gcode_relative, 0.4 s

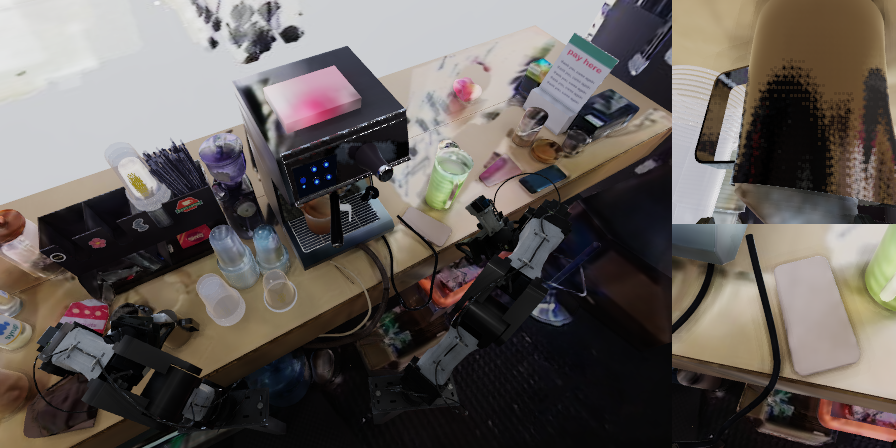R 332 -424 166, 55 41 -73, 58 -81 -1, 92. L 189 372 119, 58 -32 -75, 34 93 -14, 63. Camera -105 -42 959, 54 -4 -84, -9 -100 -1

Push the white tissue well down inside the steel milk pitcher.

T1 G91 G1 X0.0 Y0.0 Z0.0 A0.0 B0.0 C0.0 S92.2
T2 G91 G1 X-21.1 Y10.8 Z49.0 A-0.2 B-0.1 C-0.1 S62.4
